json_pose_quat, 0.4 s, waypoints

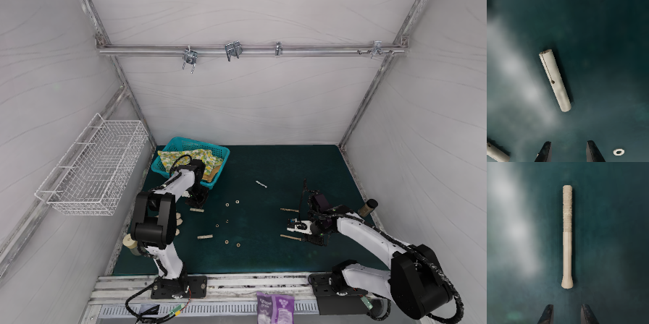R 169 -202 43, 5 24 -97, 97 -25 -1, 22. L 315 248 63, 0 -5 -100, 91 -41 2, 27. Camera -126 68 882, 65 -2 -76, -2 -100 1
{"right": {"position": [0.169, -0.202, 0.043], "rotation": [0.079, -0.783, -0.609, -0.096], "gripper": 0.022}, "left": {"position": [0.315, 0.248, 0.063], "rotation": [0.020, 0.841, 0.541, -0.010], "gripper": 0.027}}

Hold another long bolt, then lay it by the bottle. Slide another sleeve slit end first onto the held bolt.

{"right": {"position": [0.170, -0.202, 0.042], "rotation": [0.078, -0.784, -0.608, -0.096]}, "left": {"position": [0.313, 0.261, 0.042], "rotation": [-0.002, 0.758, 0.653, -0.003], "gripper": 0.028}}
